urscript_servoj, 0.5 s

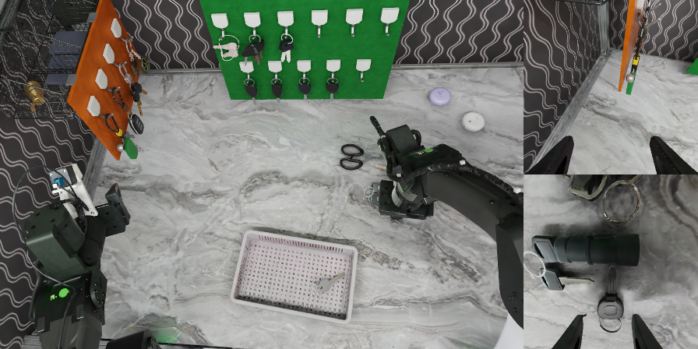R joints 23 109 71 -46 2 28, 336 -174 28, 10 0 -99, -9 -100 -1, 41. L joints 20 42 32 -16 4 1, 279 399 217, 86 28 -44, 31 -95 0, 68. Camera -3 -1 868, 44 13 -89, 7 -99 -11
servoj([0.4040, 1.9061, 1.2391, -0.7999, 0.0380, 0.4801]) # right
rq_move(138) # right
servoj([0.3455, 0.7372, 0.5583, -0.2725, 0.0645, 0.0139]) # left
rq_move(64) # left

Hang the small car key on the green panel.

servoj([0.4001, 1.9597, 1.2403, -0.7974, 0.0366, 0.4873]) # right
rq_move(136) # right
rq_move(65) # left
